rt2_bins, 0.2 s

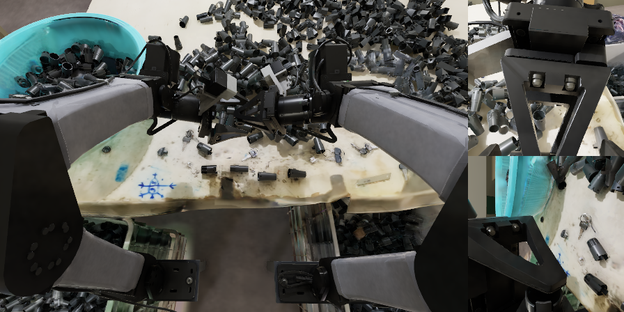R 331 -8 167, 16 91 -39, 14 -41 -90, 22. L 326 -8 172, 2 -96 -28, -100 1 -10, 77. Camera 52 2 563, 42 1 -91, 1 -100 -1

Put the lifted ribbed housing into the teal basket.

0 128 128 128 128 128 128 255 128 128 128 129 128 127 63
